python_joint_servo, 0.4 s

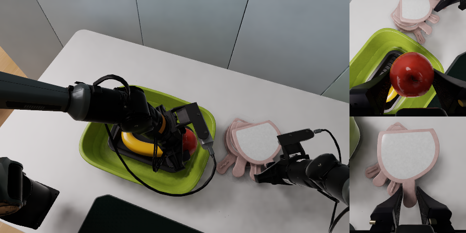R joints 7 98 -35 27 15 -53, 294 -246 51, 28 20 -94, 56 -83 -1, 33. L joints -50 101 -55 6 30 -6, 241 9 129, 20 -29 -94, -79 -61 2, 76. Camera 24 -58 700, 44 17 -88, 35 -94 0
right.servo_j([0.118, 1.712, -0.603, 0.474, 0.255, -0.930])
right.gripper.move(0.033)
left.servo_j([-0.879, 1.763, -0.968, 0.111, 0.526, -0.103])
left.gripper.move(0.076)

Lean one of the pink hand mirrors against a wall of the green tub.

right.gripper.move(0.000)
left.servo_j([-0.732, 1.731, -0.875, 0.214, 0.478, -0.261])
left.gripper.move(0.064)
